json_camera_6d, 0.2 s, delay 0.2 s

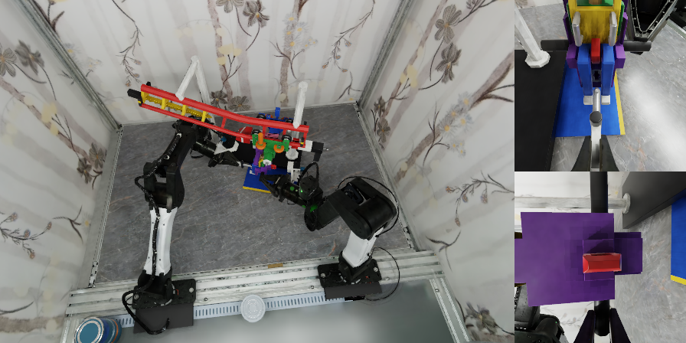R 26 26 950, -83 -42 38, 12 53 84, 13. L -81 -34 1008, 83 44 34, -26 84 -48, 8. Camera 961, -2 -51 -86
{"right": {"position": [0.026, 0.026, 0.950], "rotation": [0.551, -0.738, 0.388, 0.121, 0.531, 0.838], "gripper": 0.013}, "left": {"position": [-0.081, -0.034, 1.008], "rotation": [0.493, -0.309, -0.813, -0.257, 0.841, -0.476], "gripper": 0.008}}

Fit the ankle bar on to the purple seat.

{"right": {"position": [0.026, 0.026, 0.950], "rotation": [0.552, -0.738, 0.388, 0.121, 0.531, 0.838], "gripper": 0.000}, "left": {"position": [-0.072, -0.034, 1.004], "rotation": [0.493, -0.304, -0.815, -0.252, 0.847, -0.468], "gripper": 0.000}}
